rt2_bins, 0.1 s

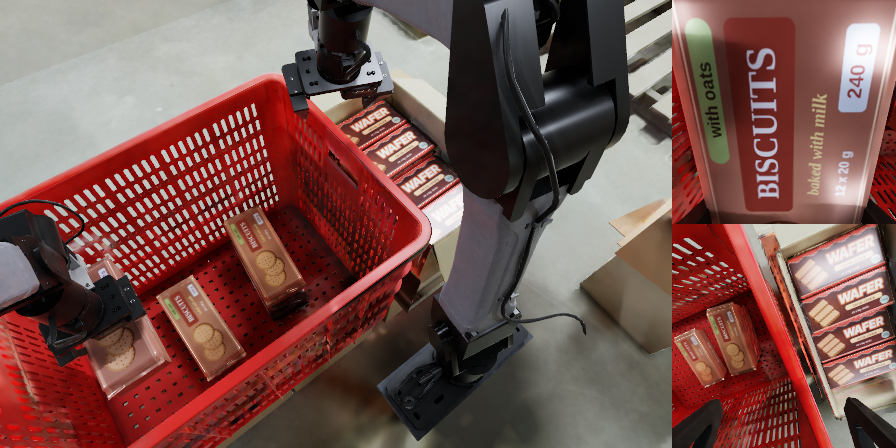R 369 -275 449, 20 -6 -98, -37 -93 -2, 91. L 347 160 274, 9 -2 -100, -1 -100 1, 76. Camera -6 2 911, 40 -30 -87, -60 -80 0

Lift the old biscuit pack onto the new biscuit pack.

0 129 117 128 127 127 113 16 128 120 119 128 128 129 56
